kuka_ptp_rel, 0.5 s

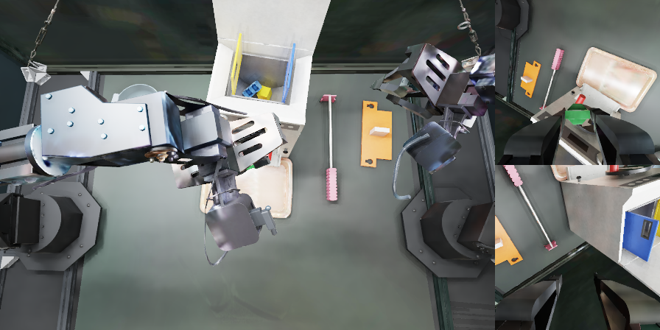R joints -33 -31 23 -11 63 -99, 216 -217 276, 37 41 -83, 27 81 52, 35. L joints 10 6 -13 2 75 84, 94 -3 278, 5 -37 -93, -29 88 -37, 27. Camera -5 0 703, 22 2 -98, 1 -100 -1

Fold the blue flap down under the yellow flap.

R: PTP_REL {A1 0.10, A2 19.03, A3 -18.44, A4 -0.28, A5 -0.62, A6 0.86}
R: GRIP(0.3)
L: PTP_REL {A1 13.25, A2 -1.66, A3 -7.05, A4 -8.28, A5 5.16, A6 -26.10}
L: GRIP(0.0)
